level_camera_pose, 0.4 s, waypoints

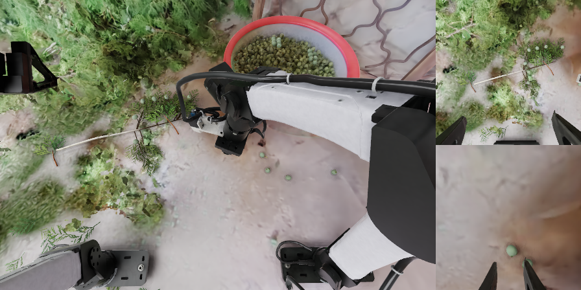R 32 523 230, -13 99 2, 33 3 94, 27. L -299 253 217, 0 89 45, 100 -2 3, 92. Camera 564, 1 91 41, 100 -1 0
R508631307487599502533503594027 L425563304500589545600498503092

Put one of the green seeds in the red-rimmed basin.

R508630307485599504531501595028
